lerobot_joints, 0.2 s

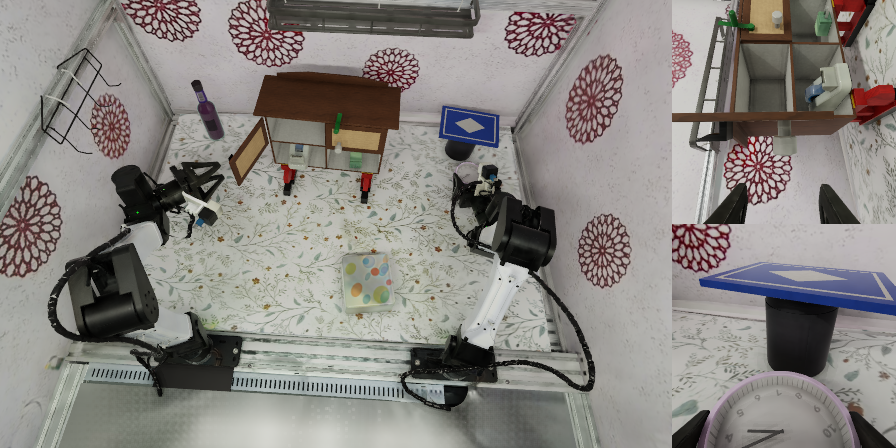R joints -18 131 51 70 -28 -4, 514 -385 59, 98 18 -12, 18 -98 1, 81. L joints 22 86 39 34 70 103, 373 282 214, 65 -75 -7, -4 6 -100, 45. Camera -122 -21 935, 46 1 -89, 5 -100 1
{"right_j1.pos": -18.0, "right_j2.pos": 131.3, "right_j3.pos": 51.2, "right_j4.pos": 70.0, "right_j5.pos": -27.8, "right_j6.pos": -3.9, "right_grip.pos": 87, "left_j1.pos": 21.9, "left_j2.pos": 86.5, "left_j3.pos": 39.2, "left_j4.pos": 33.8, "left_j5.pos": 69.7, "left_j6.pos": 102.8, "left_grip.pos": 48}

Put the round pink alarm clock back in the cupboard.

{"right_j1.pos": -15.8, "right_j2.pos": 129.3, "right_j3.pos": 48.1, "right_j4.pos": 71.4, "right_j5.pos": -23.4, "right_j6.pos": -3.1, "right_grip.pos": 74, "left_j1.pos": 21.9, "left_j2.pos": 86.5, "left_j3.pos": 39.2, "left_j4.pos": 33.8, "left_j5.pos": 69.7, "left_j6.pos": 102.8, "left_grip.pos": 49}
